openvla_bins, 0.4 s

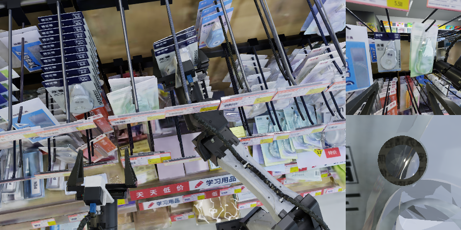R -1 -154 797, -33 -94 4, 94 -33 5, 88. L -144 83 722, -2 -99 12, 100 -2 2, 92. Camera 1140, 0 -36 -93

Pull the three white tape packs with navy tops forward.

136 158 115 128 129 129 214 128 128 128 128 128 128 255
